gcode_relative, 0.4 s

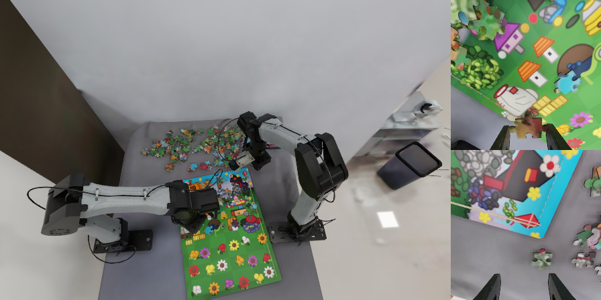R 258 -183 55, -2 -2 -100, 90 44 -3, 48. L 38 61 62, -1 0 -100, -60 -80 1, 36. Camera -163 -49 876, 51 -2 -86, -5 -100 -1

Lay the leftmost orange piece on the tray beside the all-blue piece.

T1 G91 G1 X10.7 Y-3.7 Z-23.9 A0.0 B-0.2 C-1.8 S43.2
T2 G91 G1 X-11.2 Y-3.8 Z-23.5 A-0.2 B0.2 C0.3 S32.1
